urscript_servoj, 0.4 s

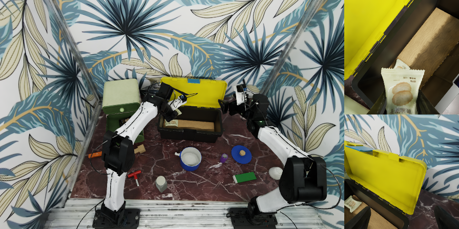R joints 1 89 63 11 -23 -6, 486 -229 277, 88 41 -25, 42 -91 0, 89. L joints -26 119 112 -51 7 30, 461 51 183, 39 -35 -85, -83 -54 -16, 36. Camera -102 68 904, 61 -2 -79, -1 -100 1
servoj([0.0231, 1.5487, 1.1030, 0.1908, -0.4061, -0.1067]) # right
rq_move(0) # right
servoj([-0.4599, 2.0712, 1.9566, -0.8964, 0.1234, 0.5269]) # left
rq_move(151) # left

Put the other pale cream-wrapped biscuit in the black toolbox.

servoj([-0.4922, 2.2384, 2.1765, -0.9287, 0.1800, 0.6664]) # left
rq_move(159) # left
